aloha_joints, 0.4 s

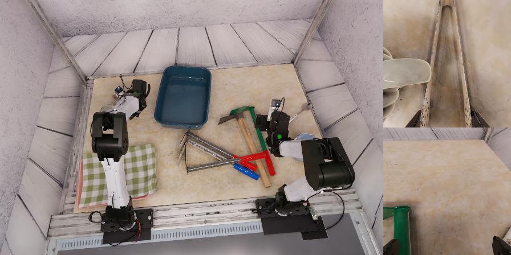R joints 2 90 25 36 14 1, 385 -335 74, 86 -21 -47, -19 -98 9, 93. L joints -8 129 92 -31 -28 -46, 509 311 22, 40 41 -82, 69 -72 -2, 52. Camera -127 45 960, 48 -2 -88, -8 -100 -2
[-0.146, 2.247, 1.606, -0.537, -0.486, -0.807, 0.56, 0.030, 1.571, 0.431, 0.633, 0.241, 0.017, 1.00]

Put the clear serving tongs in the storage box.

[-0.142, 2.247, 1.601, -0.527, -0.476, -0.798, 0.55, 0.030, 1.571, 0.431, 0.633, 0.241, 0.017, 1.00]
